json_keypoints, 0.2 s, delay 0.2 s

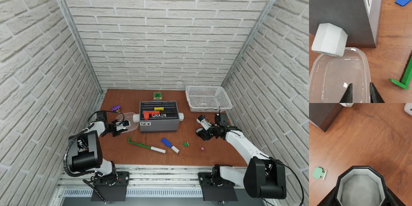R 266 -266 96, 44 27 -86, 58 -82 3, 66. L 294 263 88, 39 -64 -67, -92 -24 -31, 26. Camera -140 71 865, 65 -1 -76, 0 -100 2
{"right": {"points": [213.9, -298.7, 198.6, 241.5, -230.8, 94.3, 291.0, -300.9, 97.2]}, "left": {"points": [247.4, 339.5, 167.5, 273.1, 257.7, 80.4, 315.7, 268.8, 94.8]}}

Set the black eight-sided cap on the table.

{"right": {"points": [226.0, -301.7, 224.7, 211.5, -272.3, 103.7, 259.1, -327.0, 106.5]}, "left": {"points": [247.2, 339.3, 167.5, 272.7, 257.4, 80.4, 315.6, 268.6, 94.9]}}
